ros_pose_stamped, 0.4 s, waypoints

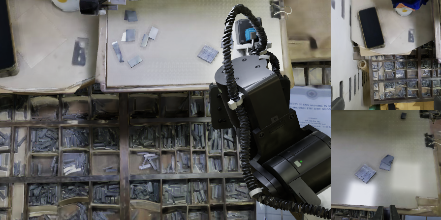R 314 -105 171, 76 5 -65, 11 -99 5, 7. L 275 269 306, 49 -2 -87, -1 -100 2, 94. Camera 50 -1 799, 32 0 -95, 1 -100 0
right_pose: {position: {x: 0.3145, y: -0.1052, z: 0.1706}, orientation: {x: -0.907, y: -0.058, z: -0.418, w: 0.000}}
right_gripper: {position: 0.0069}
left_pose: {position: {x: 0.2749, y: 0.2685, z: 0.3055}, orientation: {x: 0.967, y: 0.000, z: 0.254, w: 0.011}}
left_gripper: {position: 0.0940}

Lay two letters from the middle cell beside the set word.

right_pose: {position: {x: 0.3710, y: -0.0992, z: 0.1699}, orientation: {x: -0.890, y: -0.001, z: -0.456, w: 0.012}}
right_gripper: {position: 0.0043}
left_pose: {position: {x: 0.2749, y: 0.2685, z: 0.3056}, orientation: {x: 0.967, y: 0.000, z: 0.254, w: 0.011}}
